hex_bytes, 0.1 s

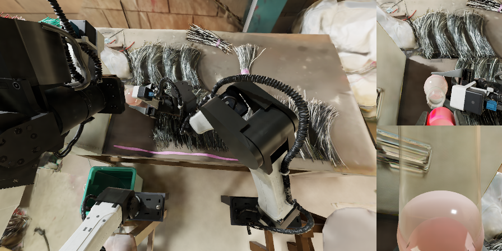R -192 441 278, -98 0 21, 20 -30 94, 51. L -176 287 215, 2 67 74, 100 2 -5, 26. Camera 552, -2 93 38, 100 3 0

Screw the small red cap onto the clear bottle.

8008008008008008009EF80780C82280580A80BD94
